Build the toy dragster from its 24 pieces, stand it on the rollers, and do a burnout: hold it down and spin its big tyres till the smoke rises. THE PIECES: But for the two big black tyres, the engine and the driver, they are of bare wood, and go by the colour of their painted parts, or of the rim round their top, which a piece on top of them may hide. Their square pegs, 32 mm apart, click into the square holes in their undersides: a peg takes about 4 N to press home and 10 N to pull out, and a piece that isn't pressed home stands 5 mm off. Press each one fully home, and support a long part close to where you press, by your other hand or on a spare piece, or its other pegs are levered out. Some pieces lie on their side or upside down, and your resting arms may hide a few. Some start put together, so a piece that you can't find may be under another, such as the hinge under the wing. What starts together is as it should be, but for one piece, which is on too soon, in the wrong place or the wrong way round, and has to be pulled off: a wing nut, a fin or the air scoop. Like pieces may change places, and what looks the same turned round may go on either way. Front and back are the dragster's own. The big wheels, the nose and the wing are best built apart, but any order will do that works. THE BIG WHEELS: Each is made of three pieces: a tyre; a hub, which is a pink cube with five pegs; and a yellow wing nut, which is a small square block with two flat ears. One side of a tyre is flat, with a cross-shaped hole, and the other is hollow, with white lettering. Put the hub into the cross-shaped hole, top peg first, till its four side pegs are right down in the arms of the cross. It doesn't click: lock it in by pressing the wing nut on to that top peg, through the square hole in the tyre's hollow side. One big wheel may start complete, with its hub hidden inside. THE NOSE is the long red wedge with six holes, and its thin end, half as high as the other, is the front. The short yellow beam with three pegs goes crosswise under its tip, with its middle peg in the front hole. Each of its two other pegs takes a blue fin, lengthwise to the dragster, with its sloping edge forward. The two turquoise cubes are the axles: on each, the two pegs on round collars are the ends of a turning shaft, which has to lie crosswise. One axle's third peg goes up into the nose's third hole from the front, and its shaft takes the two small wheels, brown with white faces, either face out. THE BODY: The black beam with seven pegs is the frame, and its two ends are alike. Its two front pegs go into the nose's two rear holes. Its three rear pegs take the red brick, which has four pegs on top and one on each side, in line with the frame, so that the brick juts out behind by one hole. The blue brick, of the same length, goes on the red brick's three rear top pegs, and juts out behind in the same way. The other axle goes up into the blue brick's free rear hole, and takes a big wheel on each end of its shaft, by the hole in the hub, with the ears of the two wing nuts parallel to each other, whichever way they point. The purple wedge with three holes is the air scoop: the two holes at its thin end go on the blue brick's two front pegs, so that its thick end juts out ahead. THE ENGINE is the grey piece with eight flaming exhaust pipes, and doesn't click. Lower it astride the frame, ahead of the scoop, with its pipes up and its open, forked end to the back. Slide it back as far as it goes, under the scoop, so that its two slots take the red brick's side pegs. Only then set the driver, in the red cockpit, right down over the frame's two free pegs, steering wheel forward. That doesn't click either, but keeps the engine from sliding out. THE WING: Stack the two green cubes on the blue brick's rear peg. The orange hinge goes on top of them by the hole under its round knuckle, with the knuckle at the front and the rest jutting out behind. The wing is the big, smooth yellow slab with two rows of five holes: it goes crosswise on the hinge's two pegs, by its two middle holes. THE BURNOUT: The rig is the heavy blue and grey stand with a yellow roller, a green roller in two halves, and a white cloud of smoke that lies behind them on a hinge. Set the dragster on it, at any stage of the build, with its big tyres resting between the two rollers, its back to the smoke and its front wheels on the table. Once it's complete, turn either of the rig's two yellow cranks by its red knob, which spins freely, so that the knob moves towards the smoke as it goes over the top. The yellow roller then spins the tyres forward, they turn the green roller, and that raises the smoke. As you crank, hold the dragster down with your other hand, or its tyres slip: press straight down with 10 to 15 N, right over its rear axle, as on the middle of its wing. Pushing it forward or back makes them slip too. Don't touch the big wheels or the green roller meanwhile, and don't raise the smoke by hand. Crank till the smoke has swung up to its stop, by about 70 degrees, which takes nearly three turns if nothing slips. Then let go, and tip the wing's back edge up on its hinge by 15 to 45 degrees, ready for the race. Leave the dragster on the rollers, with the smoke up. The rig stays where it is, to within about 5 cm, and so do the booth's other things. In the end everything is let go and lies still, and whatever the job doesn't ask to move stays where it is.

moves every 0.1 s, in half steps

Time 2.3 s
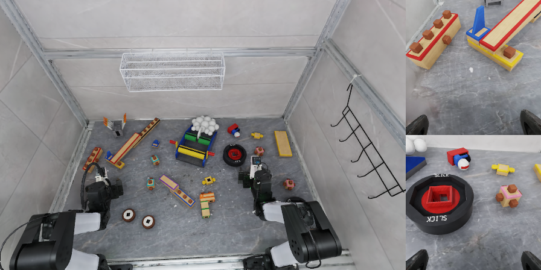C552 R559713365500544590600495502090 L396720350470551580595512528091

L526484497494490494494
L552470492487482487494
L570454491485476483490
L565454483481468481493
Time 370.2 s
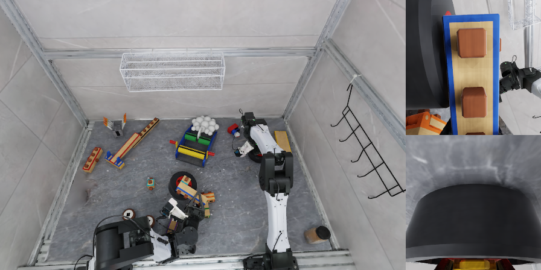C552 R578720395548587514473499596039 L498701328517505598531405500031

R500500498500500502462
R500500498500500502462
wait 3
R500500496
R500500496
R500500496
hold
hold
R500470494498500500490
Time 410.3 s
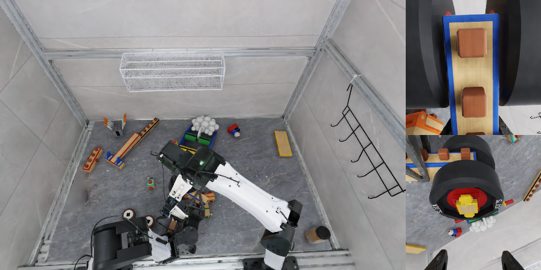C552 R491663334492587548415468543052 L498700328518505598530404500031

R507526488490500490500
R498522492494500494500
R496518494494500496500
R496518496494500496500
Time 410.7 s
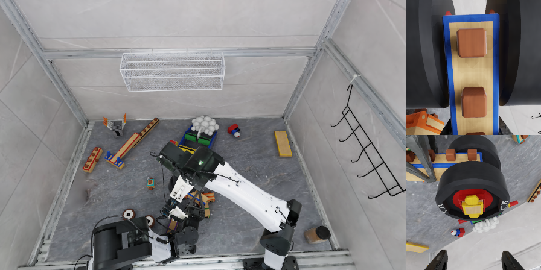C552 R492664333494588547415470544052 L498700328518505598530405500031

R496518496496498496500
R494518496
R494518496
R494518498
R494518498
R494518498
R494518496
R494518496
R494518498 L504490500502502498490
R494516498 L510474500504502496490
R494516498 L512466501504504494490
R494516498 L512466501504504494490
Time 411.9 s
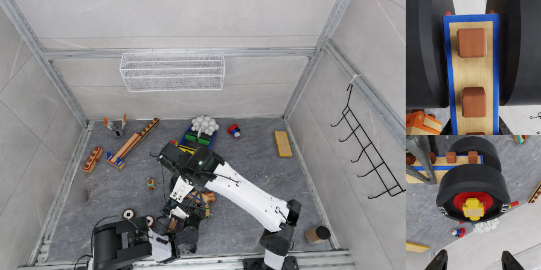C552 R492664333494588547415471544052 L499700328518505598529404500031

R494516498 L506472500504504496490
R494516498 L506474500
R494516498 L506474498
R496514498 L506474498
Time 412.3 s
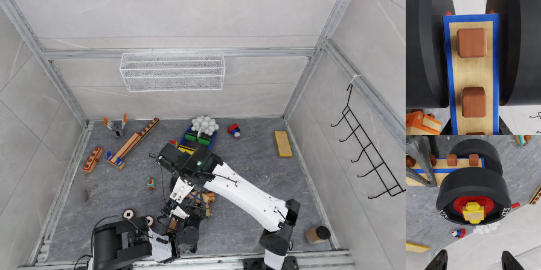C552 R492666332495589546415472544052 L499699328518505598530404499031

R496508500 L506474498504504496490
L506474500504502496490
L506474498504502496490
L506474498502502494490
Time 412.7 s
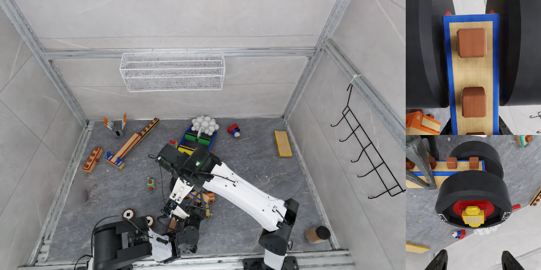C552 R492666333495589546414473544052 L500699328518505598530405499031

L504476500502502496490
L502476500
L502476500502502494490
L504474500502502494490
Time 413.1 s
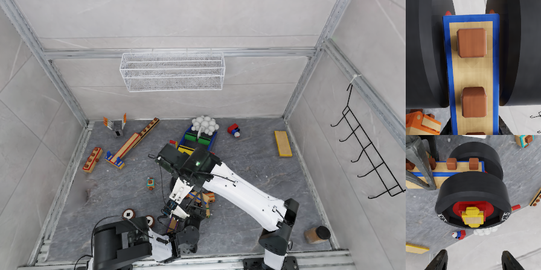C552 R492667332495589545414473544052 L500699329518505598530405499031

L502474500502502494490
R527500515498510500500 L504474498502502494490
R553504530498520500500 L504474498504502494490
R566506535498524498500 L504474500504502494490
R580498540502528500500 L502474500504502494490
R584482536506528504500 L502474500504502494490
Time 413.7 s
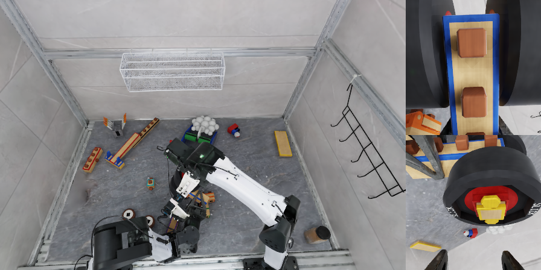C552 R500671338503590542419477554052 L500699329518505598531405499031

R590472536508530506500 L504474498502502494490
R569468525510522506500 L504474498502502494490
R567474525508522504500 L504474500502502494490
R573480525508524502500 L502474500504502494490
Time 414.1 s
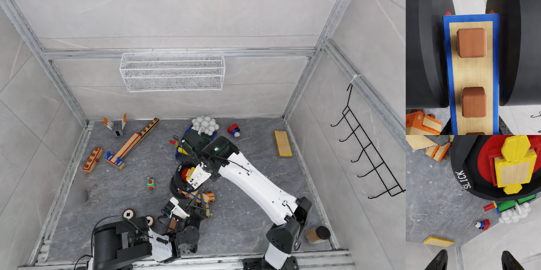C552 R511669343507590543426476563052 L500700329518505598531405499031

R589482532506528502500 L502474500504502492490
R573480525508524502500 L504474498504502492490
R571476523508522502500 L504474498504502492490
R573478523506522502500 L502474500502502494490
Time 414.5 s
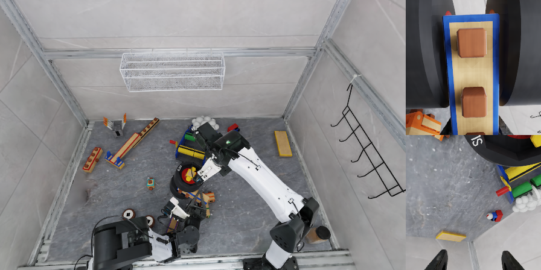C552 R521669348512590542434475571052 L500699329518505598530405499031

R585482528506524502500 L502474500502502494490
R594482536504526500500 L508470498506508498490
R590482536504524500500 L514464497508512500490
R582482538504520500500 L520458497510516504490
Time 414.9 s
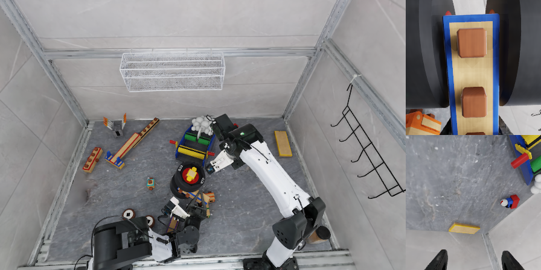C552 R536669355519590539446476581052 L500699328519505598533406498031

R580482536504520500500 L522454497512518505490
R578484538504518500500 L522450495512520505490
R580486540502520500500 L522446495512520503490
R553488528502512500500 L516448497510516498490
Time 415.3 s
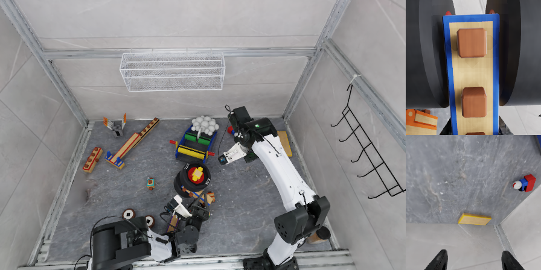C552 R549669361524590537457476587052 L504698328527504596538408493031

R555490525500514500500 L518448497514518505490
R563490521498516500500 L522446497516522511490
R559490521498516500500 L520446497518522511490
R569492517496518498500 L522446495516524511490
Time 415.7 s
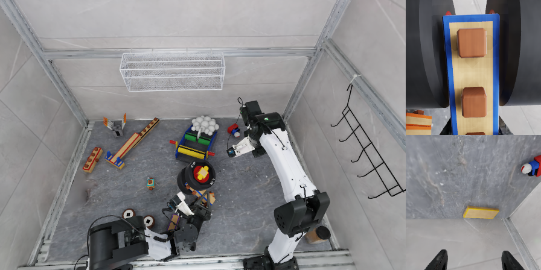C552 R558669365527590534466476591052 L507696328534503594545411487031

R564494509494518498500 L522454493515522513490
R558492507494516498500 L524458493513524515490
R554492504496516498500 L526464491513524519490
R534492498496510498500 L534456492517528521490
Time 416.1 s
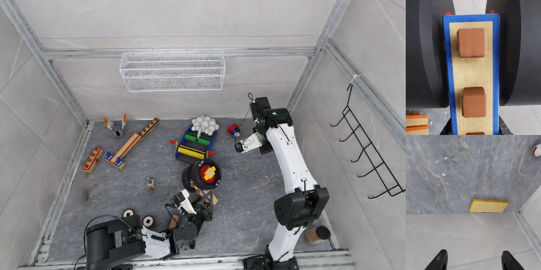C552 R567670368531591529474479594052 L510695327543504590552417479031

R518492495 L542446490521534521490
R510490494 L549440488523538523490
R508488494 L553434486525540521490
R508488494 L555432484527540521490
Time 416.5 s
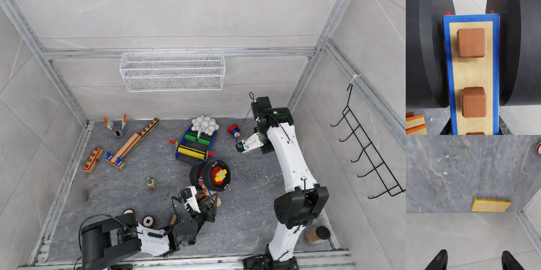C552 R567670368531591528475480595052 L516695326555508583561429466031

R508488494 L555434484527542521490
R508490494 L555440484527542521490
R508490496 L553440484527542521490
R508490496 L555440482527542519490
